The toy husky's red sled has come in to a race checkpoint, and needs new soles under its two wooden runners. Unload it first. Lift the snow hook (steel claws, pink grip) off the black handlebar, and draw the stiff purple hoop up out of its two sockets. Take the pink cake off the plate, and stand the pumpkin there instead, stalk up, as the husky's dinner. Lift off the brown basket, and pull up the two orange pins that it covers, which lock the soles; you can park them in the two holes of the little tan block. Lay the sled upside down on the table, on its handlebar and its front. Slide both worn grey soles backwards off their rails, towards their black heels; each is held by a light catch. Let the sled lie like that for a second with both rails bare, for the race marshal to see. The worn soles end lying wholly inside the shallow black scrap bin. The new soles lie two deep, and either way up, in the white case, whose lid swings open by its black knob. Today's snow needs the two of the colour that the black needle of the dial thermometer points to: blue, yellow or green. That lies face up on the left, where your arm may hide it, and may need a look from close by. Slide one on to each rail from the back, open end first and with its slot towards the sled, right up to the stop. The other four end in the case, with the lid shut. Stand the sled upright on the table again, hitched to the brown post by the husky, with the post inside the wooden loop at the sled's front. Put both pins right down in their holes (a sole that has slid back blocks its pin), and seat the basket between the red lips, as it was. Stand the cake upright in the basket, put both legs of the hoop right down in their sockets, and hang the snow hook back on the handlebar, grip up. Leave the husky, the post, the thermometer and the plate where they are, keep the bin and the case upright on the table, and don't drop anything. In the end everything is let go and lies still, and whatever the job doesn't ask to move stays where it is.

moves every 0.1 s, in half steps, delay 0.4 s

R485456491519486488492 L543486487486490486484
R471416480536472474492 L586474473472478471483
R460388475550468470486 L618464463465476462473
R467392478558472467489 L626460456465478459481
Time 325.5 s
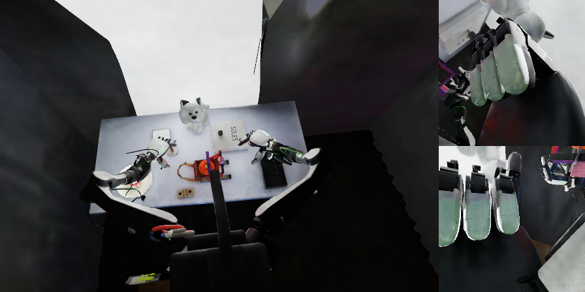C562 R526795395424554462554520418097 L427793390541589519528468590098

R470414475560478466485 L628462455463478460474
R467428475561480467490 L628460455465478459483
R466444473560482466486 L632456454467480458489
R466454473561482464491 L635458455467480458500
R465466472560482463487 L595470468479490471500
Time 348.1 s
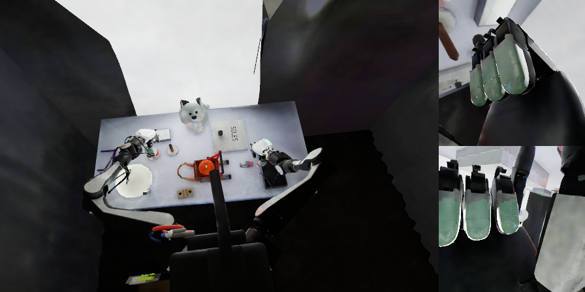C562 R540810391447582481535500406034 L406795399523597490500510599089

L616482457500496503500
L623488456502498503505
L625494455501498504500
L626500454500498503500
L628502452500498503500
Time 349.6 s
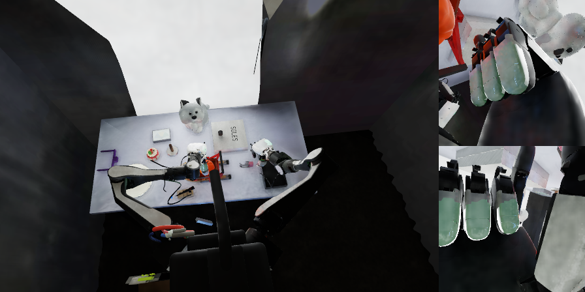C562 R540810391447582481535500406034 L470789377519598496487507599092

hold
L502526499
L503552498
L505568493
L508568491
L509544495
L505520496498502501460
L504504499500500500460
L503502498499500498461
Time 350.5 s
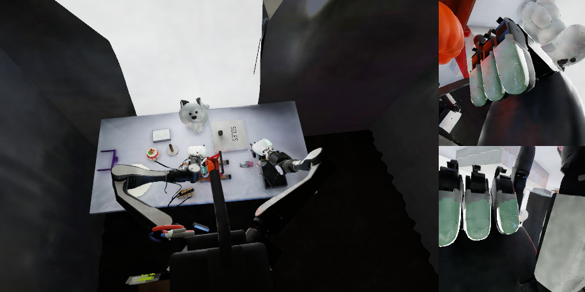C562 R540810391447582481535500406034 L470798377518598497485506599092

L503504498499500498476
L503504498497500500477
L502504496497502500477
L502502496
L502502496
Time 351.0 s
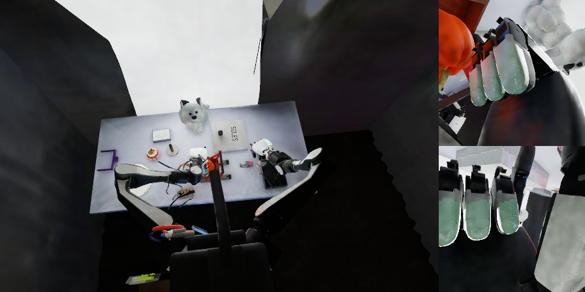C562 R540810391447582481535500406034 L470801377518598497485506599072

L502504496
L503482498
L502460496
L504446499
L502440503
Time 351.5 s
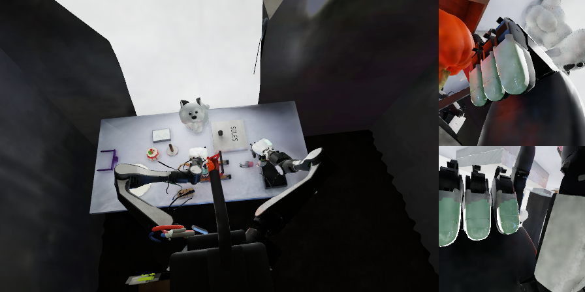C562 R540810391447582481535500406034 L470801377518598497486506599072

L500462503
L500484503
hold
hold
hold
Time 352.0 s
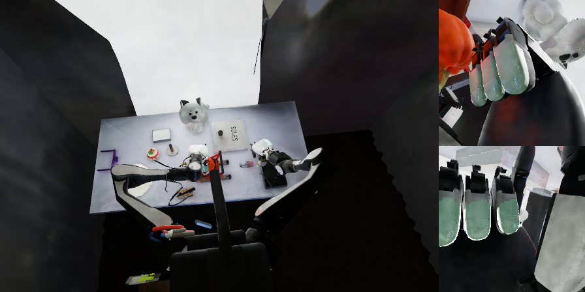C562 R540810391447582481535500406034 L471792377518598495487508599072

L471496492500498500490
L440492489
L417490489501494502490
L435494495501492502490
L437496494501494502490
L431496491
L419496488500496500490
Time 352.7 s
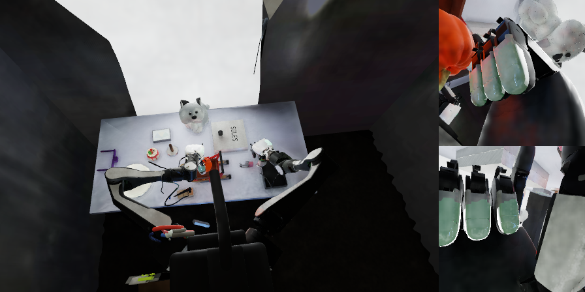C562 R540810391447582481535500406034 L466791376519598495486508599072

L432496495501492502490
L434498494501492502490
L433500489
L419502485500496500490
L433500492500494503490
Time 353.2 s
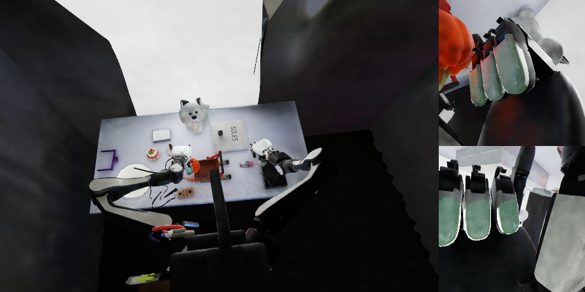C562 R540810391447582481535500406034 L450790374518598496483507598072

L433502492500494503490
L431504491
L418506486498496501490
L430502492500494503490
L429504495501494504490
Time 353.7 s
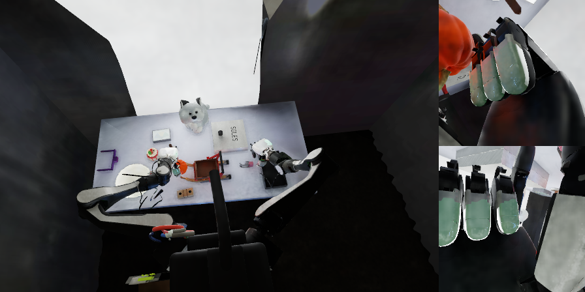C562 R540810391447582481535500406034 L436790372518598497480507598072

L427508491
L416512484498496504490
L431506491499496506490
L429508490499496506490
L429512490500496503490
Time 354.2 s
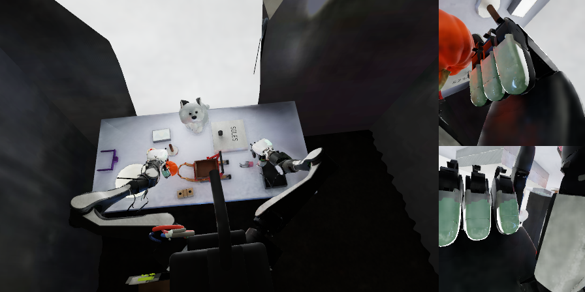C562 R540810391447582481535500406034 L424791369520598498479507598072

L412518483495496507490
L433510489498498507490
L430510492499498508490
L428514493
L413520487498496507490
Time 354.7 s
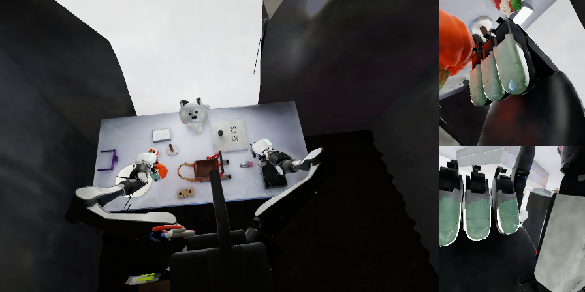C562 R540810391447582481535500406034 L411794367522598498477507597072

L435514492499498508490
L440516492501500507490
L438520493501498502490
L420528486497498505490
L443522492
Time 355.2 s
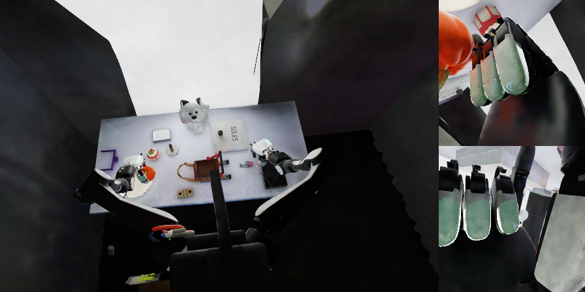C562 R540810391447582481535500406034 L393797364520598498473508596072

L455526495
L463528496
L464532493500498500490
L471528492
L485526494
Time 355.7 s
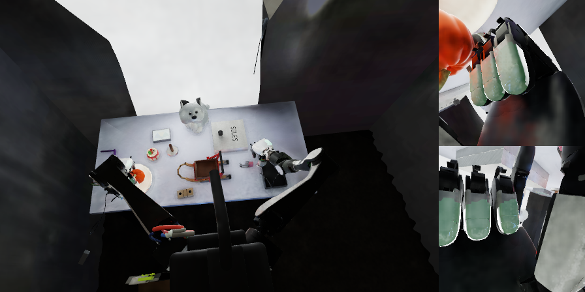C562 R540810391447582481535500406034 L380801363519598498471508595072

L493524498
L500522500
L503520500
L503518500
L500518500
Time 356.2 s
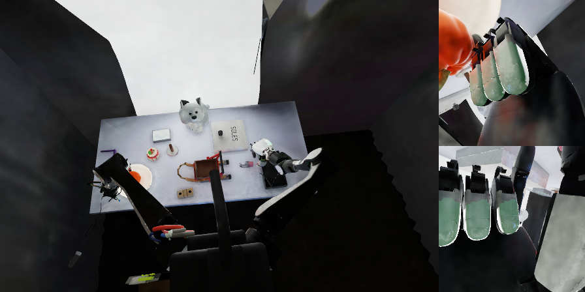C562 R540810391447582481535500406034 L374806362519598498470507595072

L500518500
L500512500
L501506502
L500502500500500500531
L498500501500500500531
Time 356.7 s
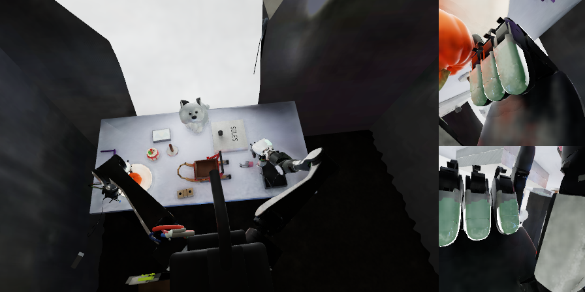C562 R540810391447582481535500406034 L374811362519598498471507595072

L498500501500500500522
L498500501500500500513
L500500500500500500508
L500500500500500500506
L500500500500500500505
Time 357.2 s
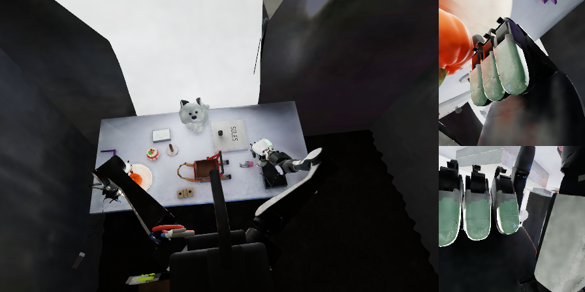C562 R540810391447582481535500406034 L374812362519598498471507595085

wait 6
L496472501
L493442501
L499430506501500504500
L511430511502498506500
L551456513500496503491
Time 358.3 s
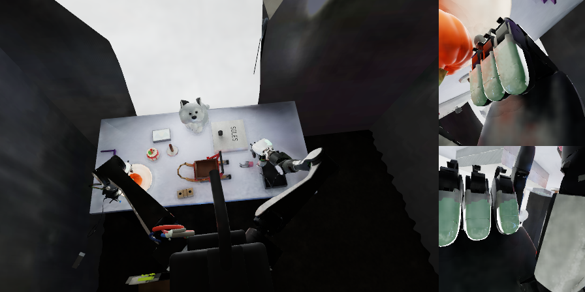C562 R540810391447582481535500406034 L374811362519598498471508595092

L580478514497496502491
L616488518492506493482
L636494515484516487485
L642494518483536485478
L646492520482550484485
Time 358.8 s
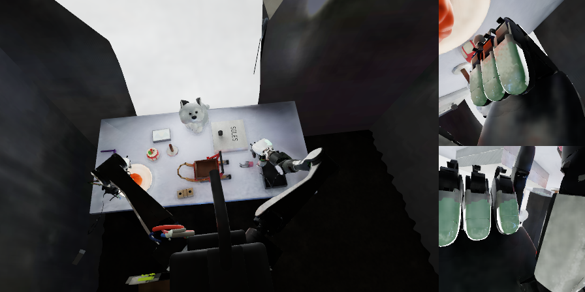C562 R540810391447582481535500406034 L377800363514599498469507595091

L630494520487562490481
L633496520489570486488
L612500516494574492485
L600498517499574493490
L595500514504574492486
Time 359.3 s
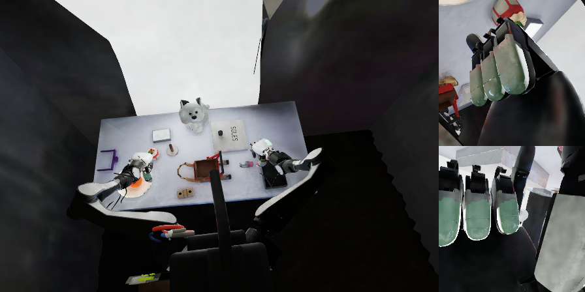C562 R540810391447582481535500406034 L405799366512597481495520598062

L597500510506572488491
L593500508510572487491
L590500511514572489495
L589500509516570485500
L589500509520572484500
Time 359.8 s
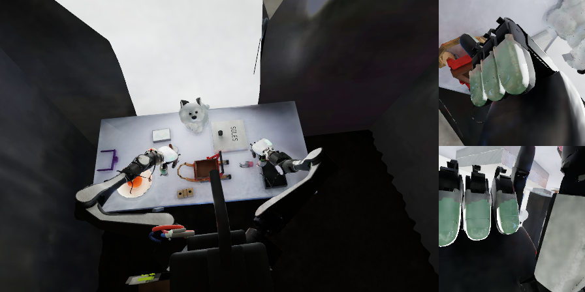C562 R540810391447582481535500406034 L428798370500597475555521581039

L589500506522568480500
L590500508525566477500
L560502501513540484500
L528504496499514493500
L506502498
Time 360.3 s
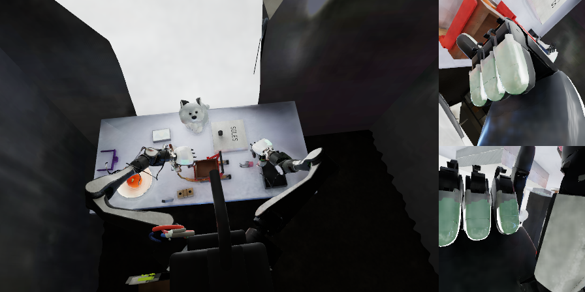C562 R540810391447582481535500406035 L447798373499600493593504536033

hold
hold
hold
hold
L500518500
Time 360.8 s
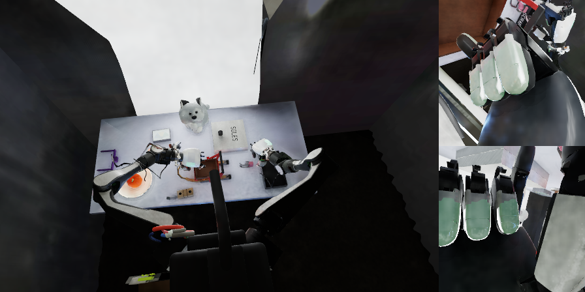C562 R540810391447582481535500406035 L457798373507600501599493513033

L503536500
L502548499
L505548496
L505530496498500501470
L503514498498500501470
L503502500500500500482
hold
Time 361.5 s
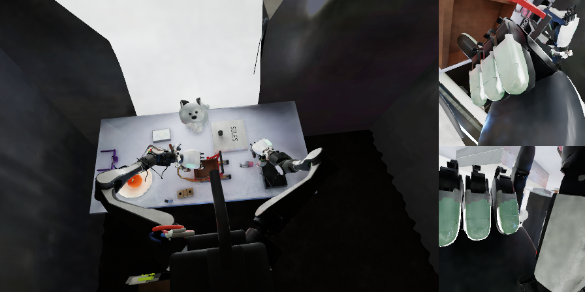C562 R540810391447582481535500406035 L457804374507600501599493514033

hold
hold
hold
hold
L494482499
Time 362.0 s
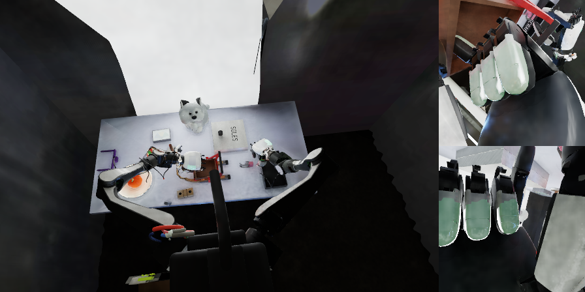C562 R540810391447582481535500406035 L457807373507600500599493514006

L490462500
L474454500
L463454499
L469474496
L485488497
L498496497
L503498498
L503498498
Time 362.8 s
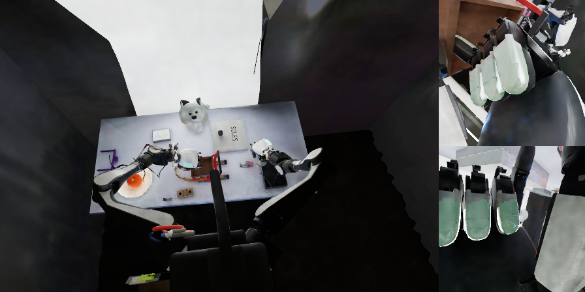C562 R540810391447582481535500406035 L453800374506600501599494515006

L503498498
L503498498
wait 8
L461476493500496500499
L422452485500490500499
L397452495501480502499
L389464508502472503499
L388482520501466502499
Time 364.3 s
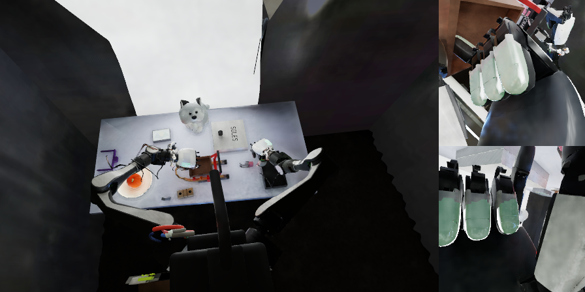C562 R540810391447582481535500406035 L451798373507600501599493515006

L386492526500462503499
L377500531498456504499
L371500533498454504499
L367500531497454505499
L368500533499454506499
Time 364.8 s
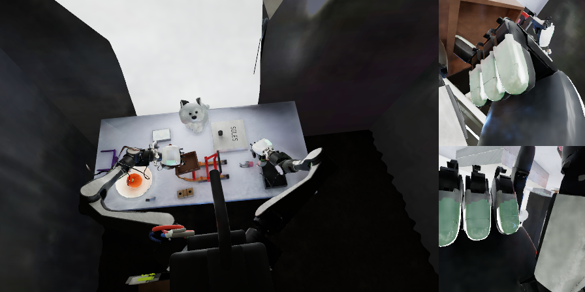C562 R540810391447582481535500406035 L432790373508600502595491531006

L368498533499454506499
L370500529497456505500
L371500530497458505500
L374500531498458504500
L377504531498458504500
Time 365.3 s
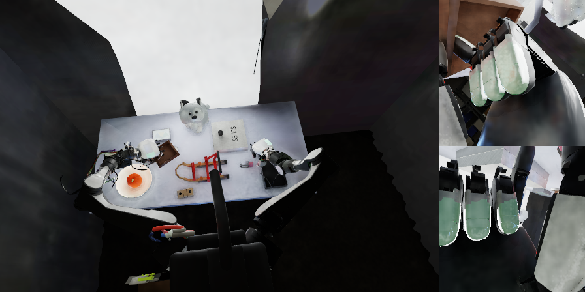C562 R540810391447582481535500406035 L405790381508600504576492564006

L378506530497458505500
L404534530497470505500
L430560530499482506500
L461596528498492501500
L480620523
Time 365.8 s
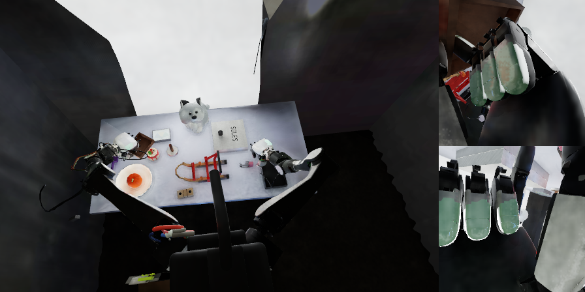C562 R540810391447582481535500406035 L376788389506600505546493588006

L493610513
L501586504
L503572498
L500562500
L499542498
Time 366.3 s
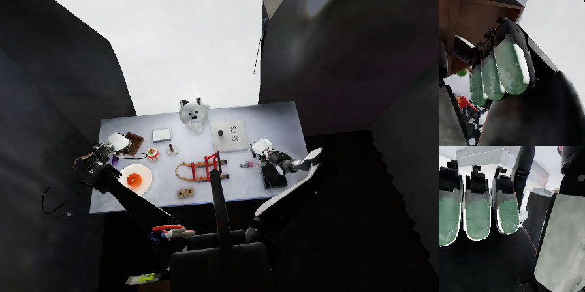C562 R540810391447582481535500406035 L363803397503600505536494593006

L499522498
L499508498500500500529
L497500500501500502529
L497498500501500502521
L496500498500500500513
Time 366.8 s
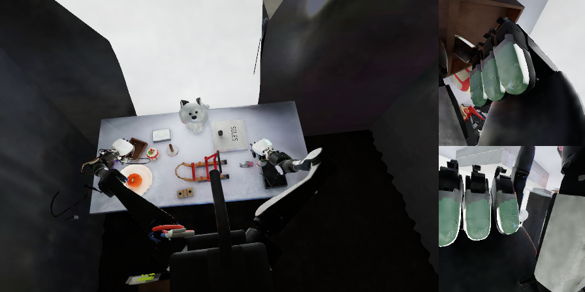C562 R540810391447582481535500406035 L363816397504600504536495593006

L496500498498500501508
L497500500500500503506
L497500500501500502505
hold
hold
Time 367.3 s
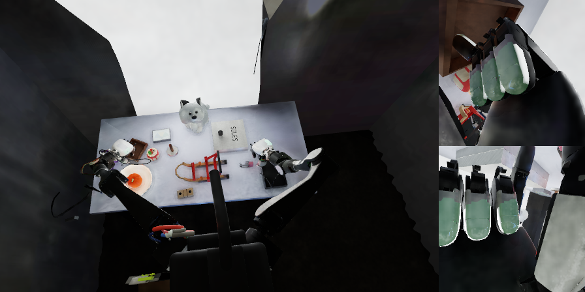C562 R540810391447582481535500406035 L363817397504600505536494593022

L496500501
L496500501
hold
hold
hold
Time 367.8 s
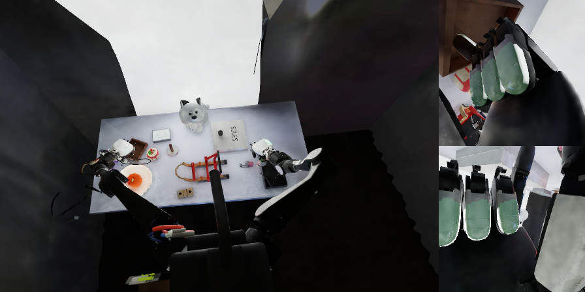C562 R540810391447582481535500406035 L363817397504600505536494593024

L500472497
L499444496
L521430491503496498500
L535428490509492495500
L565438479509490488500
L577446472510490487500
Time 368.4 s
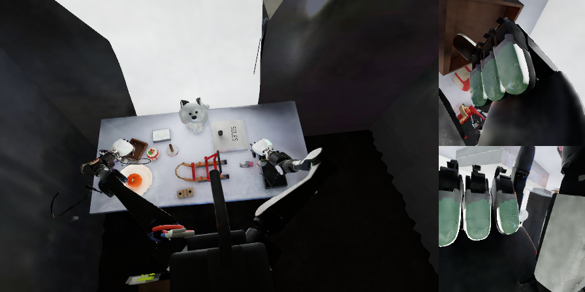C562 R540810391447582481535500406035 L364816396504600504536495593024

L598452466512484483505
L613452462514478482505
L623456456511476481505
L628460455509474480505
L629470454504474479505
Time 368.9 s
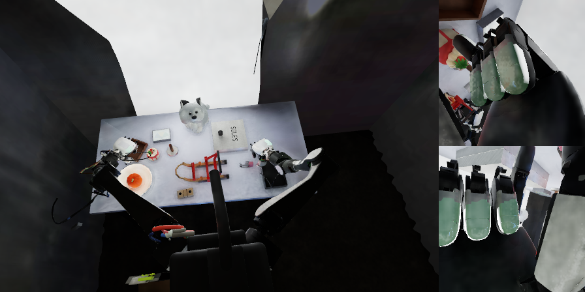C562 R540810391447582481535500406035 L375802393508599514529484594024

L634476453500474477505
L635484455497478477505
L638490455494482477505
L638498455488488479505
L642504457484492480505
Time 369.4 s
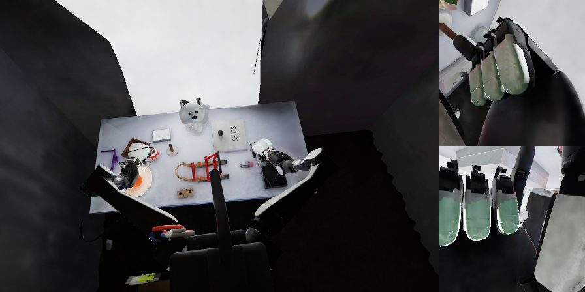C562 R540810391447582481535500406035 L401794385515595527505472596026

L645514457480500481505
L646518456476506483500
L643526458474514487500
L644530460474518490500
L639540459472524497500
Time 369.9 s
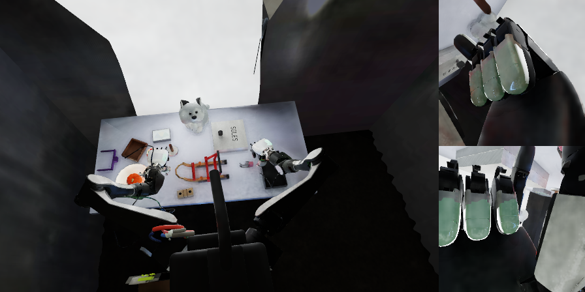C562 R540810391447582481535500406035 L427793376521595523486479597028

L637544461472528500500
L595528476482520496500
L552510492493510495500
L513500500
hold
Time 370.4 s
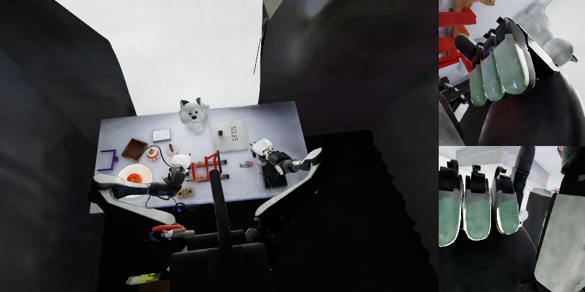C562 R540810391447582481535500406035 L452800368524597502494499600028

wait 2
L501516502
L506534501
L508548497
L511552491
L509534493499502498470
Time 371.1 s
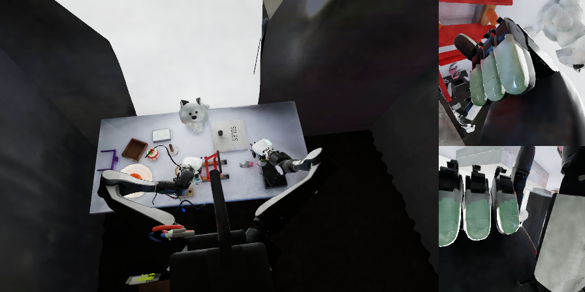C562 R540810391447582481535500406035 L465804365525597492503507600028

L505516496498500501470
L503504498500500500482
L500502500500500500490
L500502500500500500490
L500502500500500500490
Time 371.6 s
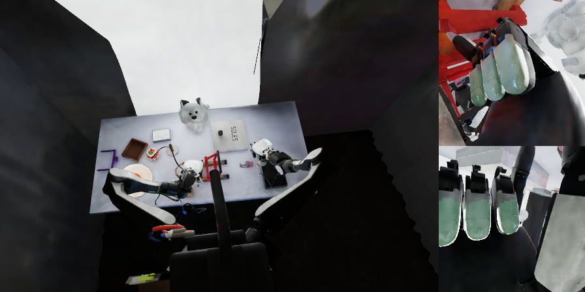C562 R540810391447582481535500406035 L465812364525596492503507600018

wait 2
L498498501
L500496503
L500492500
L499488496
L502486499
L504484505
L501482502
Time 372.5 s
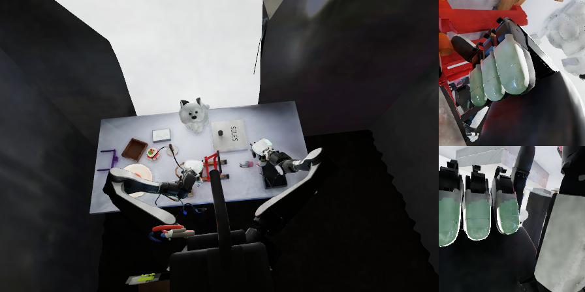C562 R540810391447582481535500406035 L466812364525596492503507600015

L499478498
L499466498
L500456500
L502466503
L503484500
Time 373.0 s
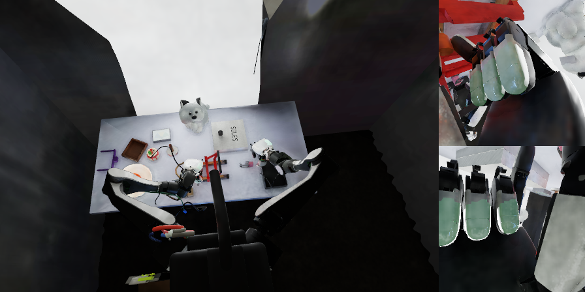C562 R540810391447582481535500406035 L465810365525597492502507600015

L503496498
L502500496
L502500496
L502498496
L502500496
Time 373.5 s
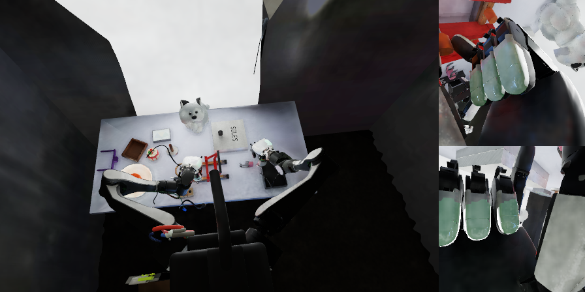C562 R540810391447582481535500406035 L465803366525597493502506600015

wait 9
L475500481
L453500463500496500490
L430502453500492503490
L448500473501494504490
L446500474501494504490
L443498466501494502490
L429502452498494504490
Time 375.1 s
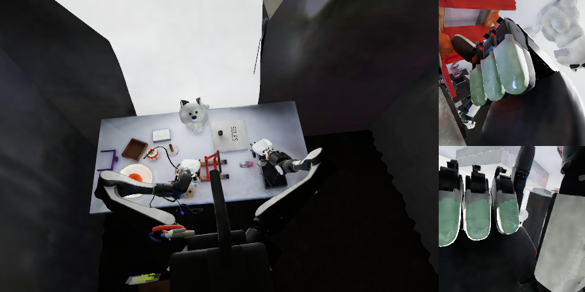C562 R540810391447582481535500406035 L462804360527596493502507600015

L446500471499496506490
L445500472501496504490
L446498471502494503490
L438504460499494506490
L446500471501494504490
